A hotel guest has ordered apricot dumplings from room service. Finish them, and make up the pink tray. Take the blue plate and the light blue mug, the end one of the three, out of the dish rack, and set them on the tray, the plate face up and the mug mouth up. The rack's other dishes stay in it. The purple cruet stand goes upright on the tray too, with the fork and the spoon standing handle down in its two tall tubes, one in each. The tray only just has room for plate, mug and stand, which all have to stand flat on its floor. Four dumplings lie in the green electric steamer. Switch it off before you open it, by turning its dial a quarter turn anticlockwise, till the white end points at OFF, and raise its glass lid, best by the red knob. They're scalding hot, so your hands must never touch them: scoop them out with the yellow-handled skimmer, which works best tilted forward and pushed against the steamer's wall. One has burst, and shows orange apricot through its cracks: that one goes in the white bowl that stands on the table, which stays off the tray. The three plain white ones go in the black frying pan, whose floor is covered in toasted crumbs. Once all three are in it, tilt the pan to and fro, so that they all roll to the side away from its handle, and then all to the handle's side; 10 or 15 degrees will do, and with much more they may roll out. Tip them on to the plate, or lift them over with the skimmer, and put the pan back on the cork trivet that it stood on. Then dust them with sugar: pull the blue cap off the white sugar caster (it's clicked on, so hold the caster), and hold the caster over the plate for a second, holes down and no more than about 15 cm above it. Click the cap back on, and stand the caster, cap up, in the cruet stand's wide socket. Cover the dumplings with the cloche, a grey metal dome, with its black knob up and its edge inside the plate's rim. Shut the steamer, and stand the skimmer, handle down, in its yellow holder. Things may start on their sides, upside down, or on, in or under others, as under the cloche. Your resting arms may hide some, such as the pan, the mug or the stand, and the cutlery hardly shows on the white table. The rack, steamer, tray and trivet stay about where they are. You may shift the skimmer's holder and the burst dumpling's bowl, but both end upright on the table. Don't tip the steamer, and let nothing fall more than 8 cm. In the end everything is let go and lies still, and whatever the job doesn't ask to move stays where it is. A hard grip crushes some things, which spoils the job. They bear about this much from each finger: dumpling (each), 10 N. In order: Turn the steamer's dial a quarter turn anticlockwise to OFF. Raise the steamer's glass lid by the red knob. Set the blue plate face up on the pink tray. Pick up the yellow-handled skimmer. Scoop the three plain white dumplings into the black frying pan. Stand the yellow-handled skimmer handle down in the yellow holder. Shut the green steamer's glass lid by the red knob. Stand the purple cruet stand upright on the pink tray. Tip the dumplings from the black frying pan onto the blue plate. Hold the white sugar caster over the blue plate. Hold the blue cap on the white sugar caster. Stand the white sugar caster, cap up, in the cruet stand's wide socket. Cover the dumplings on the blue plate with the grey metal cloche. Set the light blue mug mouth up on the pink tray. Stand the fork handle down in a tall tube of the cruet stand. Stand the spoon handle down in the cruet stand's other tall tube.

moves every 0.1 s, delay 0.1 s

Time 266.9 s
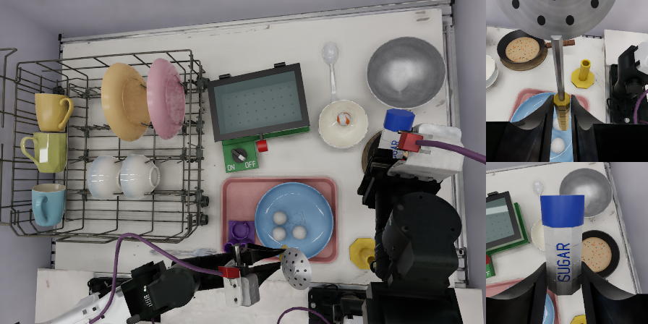C578 R531636262514553584599500483034 L494660215598519511511498401016

R503496507503504500490 L537491486502512496490
R504497506503504500490 L546491485503513496490
R504497506503504500490 L536493487503511496490
R504497506503504500490 L535496486502511497490
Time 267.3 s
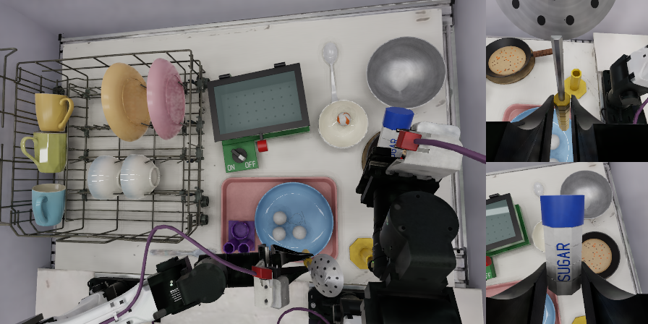C578 R531636262514553584598500483034 L505662213598519502502498400016

R504497506503504500490 L536496486502512497490
R503497506503503499490 L545494485502513497490
R501498506 L534496486502511498490
R500500504 L533499485502511499490
